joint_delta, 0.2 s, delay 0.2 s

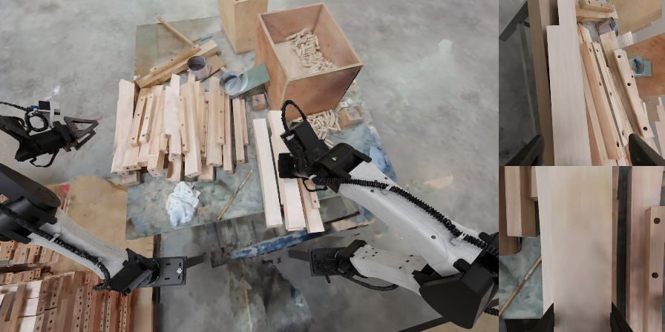R joints 35 82 65 -50 5 33, 281 -127 146, 38 15 -91, 4 -99 -14, 40. L joints 41 130 105 -57 62 19, 443 489 128, 63 -63 -46, -5 -62 78, 73. Camera 57 12 735, 36 -4 -93, -5 -100 2

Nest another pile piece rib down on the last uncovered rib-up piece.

R519501476504579495460 L496532485504492484501
